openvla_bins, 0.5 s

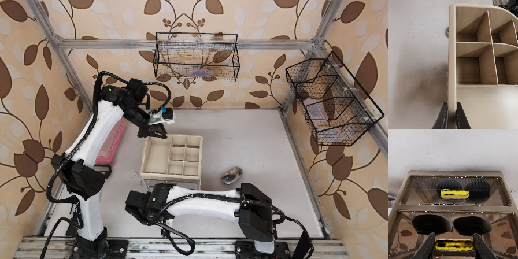R -84 245 765, 6 8 99, -100 -6 7, 48. L -113 21 763, 64 52 56, -8 77 -63, 9. Camera 883, -1 -63 -78

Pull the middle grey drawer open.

126 154 107 128 129 127 115 128 128 128 128 127 128 8
